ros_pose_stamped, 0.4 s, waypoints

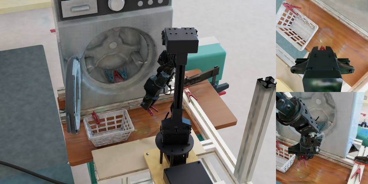R 230 3 109, 14 37 -92, 61 -77 -22, 18. Camera -645 296 915, 74 -22 -63, -29 -96 0
pose: {position: {x: 0.2298, y: 0.0028, z: 0.1091}, orientation: {x: -0.931, y: -0.304, z: -0.126, w: 0.157}}
gripper: {position: 0.0181}

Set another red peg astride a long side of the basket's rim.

pose: {position: {x: 0.2090, y: 0.0803, z: 0.1217}, orientation: {x: -0.817, y: -0.430, z: -0.243, w: 0.298}}
gripper: {position: 0.0116}
